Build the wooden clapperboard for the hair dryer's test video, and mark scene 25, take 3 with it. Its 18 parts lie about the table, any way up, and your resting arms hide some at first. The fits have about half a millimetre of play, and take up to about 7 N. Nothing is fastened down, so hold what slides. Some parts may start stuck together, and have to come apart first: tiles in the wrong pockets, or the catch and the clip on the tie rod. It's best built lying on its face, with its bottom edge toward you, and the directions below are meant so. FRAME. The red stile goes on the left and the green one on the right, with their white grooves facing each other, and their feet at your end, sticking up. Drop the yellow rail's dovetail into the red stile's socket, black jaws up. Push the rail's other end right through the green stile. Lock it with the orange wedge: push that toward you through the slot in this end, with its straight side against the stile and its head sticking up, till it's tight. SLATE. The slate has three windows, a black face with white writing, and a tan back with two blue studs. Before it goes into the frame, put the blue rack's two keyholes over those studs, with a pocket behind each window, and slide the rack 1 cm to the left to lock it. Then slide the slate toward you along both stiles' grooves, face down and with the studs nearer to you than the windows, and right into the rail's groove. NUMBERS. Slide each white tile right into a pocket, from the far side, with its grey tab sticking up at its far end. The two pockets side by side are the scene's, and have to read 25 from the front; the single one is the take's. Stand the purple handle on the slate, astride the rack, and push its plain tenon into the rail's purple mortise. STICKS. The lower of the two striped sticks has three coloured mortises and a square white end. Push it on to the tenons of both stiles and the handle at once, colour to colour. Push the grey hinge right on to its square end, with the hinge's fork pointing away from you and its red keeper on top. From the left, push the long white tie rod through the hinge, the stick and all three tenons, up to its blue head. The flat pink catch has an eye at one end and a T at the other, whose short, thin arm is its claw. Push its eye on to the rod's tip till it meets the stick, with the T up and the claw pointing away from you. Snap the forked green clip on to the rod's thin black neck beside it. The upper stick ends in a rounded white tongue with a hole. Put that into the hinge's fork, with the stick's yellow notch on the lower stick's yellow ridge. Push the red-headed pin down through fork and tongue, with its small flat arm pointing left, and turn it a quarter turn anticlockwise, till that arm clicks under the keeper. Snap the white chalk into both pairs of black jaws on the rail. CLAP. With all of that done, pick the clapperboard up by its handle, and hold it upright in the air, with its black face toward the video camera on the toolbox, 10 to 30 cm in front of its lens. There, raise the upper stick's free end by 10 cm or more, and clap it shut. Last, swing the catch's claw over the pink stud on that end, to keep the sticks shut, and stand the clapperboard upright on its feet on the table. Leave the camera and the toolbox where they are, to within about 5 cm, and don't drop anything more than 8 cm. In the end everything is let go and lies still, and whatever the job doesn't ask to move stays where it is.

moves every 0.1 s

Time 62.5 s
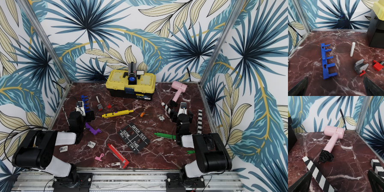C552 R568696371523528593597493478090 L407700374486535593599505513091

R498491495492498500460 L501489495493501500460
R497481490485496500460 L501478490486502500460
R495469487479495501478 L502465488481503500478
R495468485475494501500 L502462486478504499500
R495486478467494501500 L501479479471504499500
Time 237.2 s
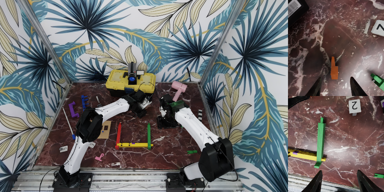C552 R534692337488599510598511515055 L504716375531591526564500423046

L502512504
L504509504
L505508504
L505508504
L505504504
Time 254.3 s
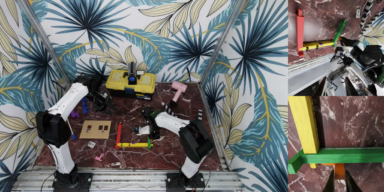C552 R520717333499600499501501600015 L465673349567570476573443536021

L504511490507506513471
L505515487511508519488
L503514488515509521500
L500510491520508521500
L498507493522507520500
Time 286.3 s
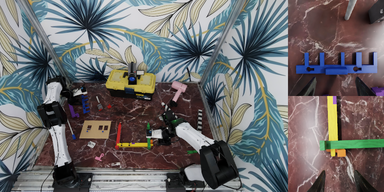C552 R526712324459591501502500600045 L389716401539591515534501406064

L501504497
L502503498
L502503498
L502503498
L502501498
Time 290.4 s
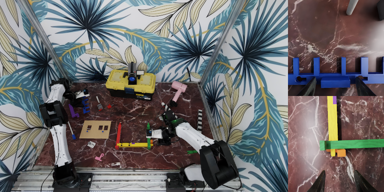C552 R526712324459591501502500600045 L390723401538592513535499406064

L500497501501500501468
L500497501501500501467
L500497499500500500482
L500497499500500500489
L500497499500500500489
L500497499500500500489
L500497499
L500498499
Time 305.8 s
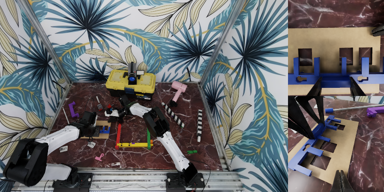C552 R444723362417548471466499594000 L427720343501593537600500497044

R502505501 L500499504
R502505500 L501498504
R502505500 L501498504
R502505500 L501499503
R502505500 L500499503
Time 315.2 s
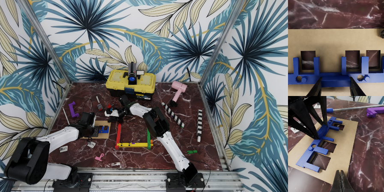C552 R443723362417548471466499594000 L424722344501592539600500499043

R502505500
R502505500
R501504500
R501505500
R502500500
R502496500
R504492501
R507489502
R513485503
R518481504
R528476506499502497500 L499486501
R536472508498503497500 L498472501
R545468508497506497500 L493470501
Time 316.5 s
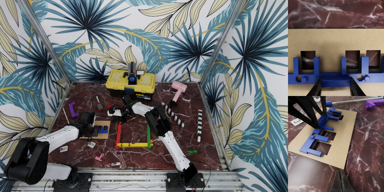C552 R451724364419553474469500595000 L423720343497593537600503500043

R545459506498508499500 L489471502502501497490
R544455503499509499500 L488475505503502495490
R540451503500510500500 L505473513503504494490
R536446503501510502500 L524467524504506492490
R534442503501510504500 L537462532505506491490
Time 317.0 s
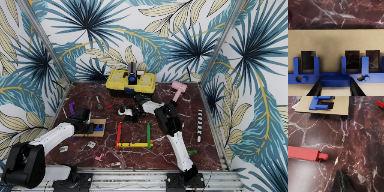C552 R472724365425564484485508599000 L418713345493593536600507501043

R532438503502511506500 L543468532504505491490
R530434504503511507500 L544475528502502492490
R528430504504511508500 L544479526501501492490
R526427504505511509500 L546481527502500492490
R526429501505511508500 L546482527503499492490
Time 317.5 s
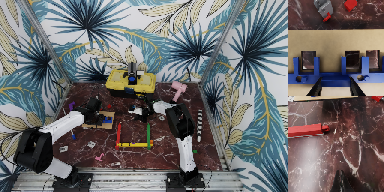C552 R491719365430571496505511599000 L433707356495593536600507497043

R526432499505511508500 L547484526503499492490
R526434498504511508500 L548486525503498491490
R527436496504512507500 L549488524502498491490
R528437495504512507500 L549489523502498491490
R527438493504513507500 L550491521502498492490
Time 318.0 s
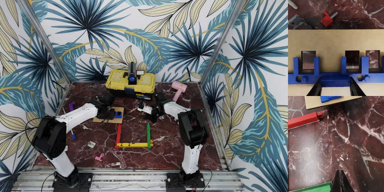C552 R508711363437577508525511596000 L448707365495593536600506498043

R526438492504513507500 L551493519502498492490
R525440491504513507500 L550494518502498492490
R524441490503513506500 L551496517502499492490
R523443489503513506500 L550497515502498492490
R522445488503512506500 L550497514502498492490
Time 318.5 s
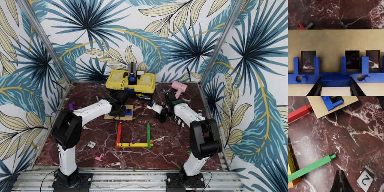C552 R524702359447583518545509589000 L465710372495593537600507498043

R522446486503513506500 L551500512502499492490
R522447486504513506500 L551503511502499492490
R520448486504513506500 L549504510501499492490
R504458487506504510500 L548508505501498492490
R487469488507495513500 L547511501501498492490
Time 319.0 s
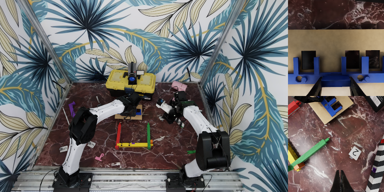C552 R536696355456586524560508580000 L481716375495592539600506499043

R478475491507490515500 L539508498501498492490
R473475493509485518500 L529506492500499492490
R468475495512482521500 L519504488501499491490
R464479493512479522500 L514499492501499491490
R462480494513478523500 L512498493500500492490
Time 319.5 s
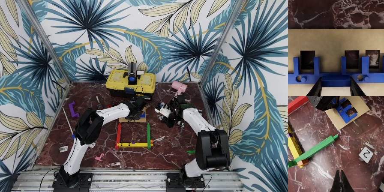C552 R534701351449584517549512586000 L487721373495591540600505501043

R462477497514478525500 L511497494499501493490
R462476498515478526500 L511497494498501494490
R462475497516478526500 L510496494498502494490
R463475497516479527500 L510496494498502494490
R463474497517479528500 L509496494498502494490
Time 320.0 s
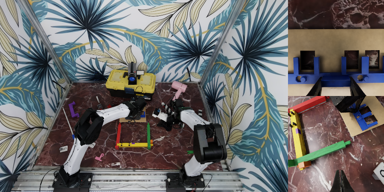C552 R528708348436576509530514594000 L487721373496591541600503502043

R462473497517479528500 L509496494498502495490
R462473497517479528500 L508495495498502496490
R462473496517480529500 L506494497499502497490
R465476497516482527500 L503493499
R469477499515485525500 L499493503
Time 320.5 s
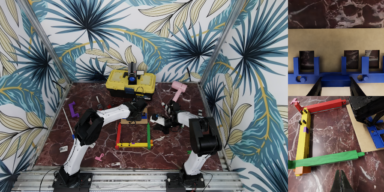C552 R521715345425566501511511599000 L490722370501593538600499500043

R473475502514488523500 L498493504
R476470504513491521500 L498494504
R478469505511493520500 L498495504
R479468505510494519500 L499497503
R480470504509495518500 L499499502
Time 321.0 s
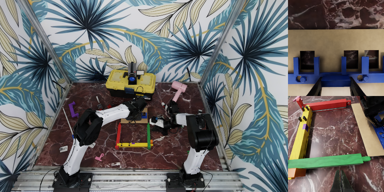C552 R520719344422563500505507600000 L490721371501592538600499499043

R481471504508495517500
R481471504508495517500 L499499502
R481471505508495517500
R482469504508495517500
R482466504508495517500
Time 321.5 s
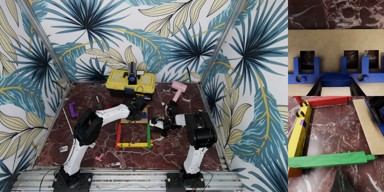C552 R520722344422562500505506600000 L490721371501592538600499499043

R482463505508496517500
R482462504507496517500
R482462504507496517500
R483464503506496515500
R485467503505497514500
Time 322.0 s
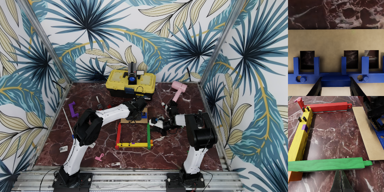C552 R517719345419558501503502600000 L490720371501592539600499500043

R488473502504497512500
R491481502502498510500
R494488501500499507500
R496492500500499505500
R498495500
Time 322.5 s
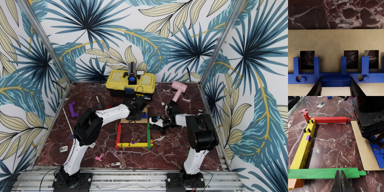C552 R515713345414551501501499600000 L490720371501592539600499500043

R499498500
hold
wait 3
R501507500
R500511500
R500514500
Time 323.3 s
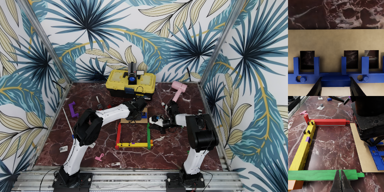C552 R515713346413549502500497600000 L490720371501592539600499500043

R500517498
R501521496496500498500
R501521494495500498500
R501521493495500498500
R501521494496500498500
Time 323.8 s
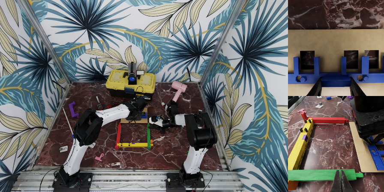C552 R514715347413549502500496600000 L490720371501592539600499500043

R501520493496500498500
R502519492496500498500
R502517492496500498500
R502515492496500498500
R502515492496500498500
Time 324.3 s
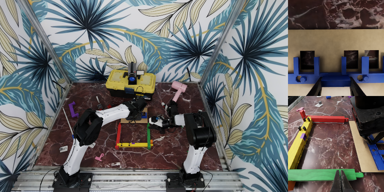C552 R514716348413549503500495600000 L490720371501592539600499500043

R502515491495500498500
R502515491495500498500
R502513492496500498500
R501508496
R501507496
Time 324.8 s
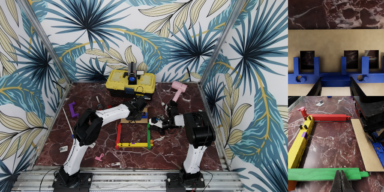C552 R514718346413549501500498600000 L490720371501592539600499500043

R502507497498500498500
R502507497498500498500
R502507497498501498500
R502507497498501497500
R502506497498501497500
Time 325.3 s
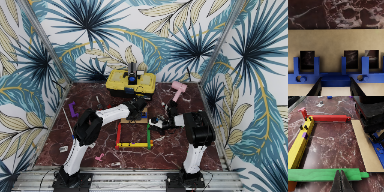C552 R514718346412548501500497600000 L490720371501592539600499500043

R502506497498501497500
R502506497498501497500
R502506497498501497500
R502505497497501497500
R502506497497501497500
R502506497497501497500
R502506497497501497500
R502506497497501497500 L501501496
R502506497497501497500 L501502494502500500490
R502506497497501497500 L500503491
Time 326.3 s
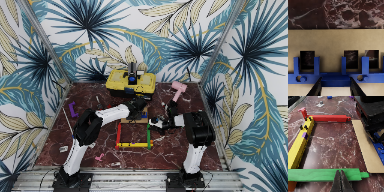C552 R514718346412548501500497600000 L490720371502592540600498500043

R502505497497501497500 L498505489502499501490
R502506497497501497500 L499507487
R502506497497501497500 L499509487502499502490
R502506497497501497500 L497508490
R502506497497501497500 L497508492
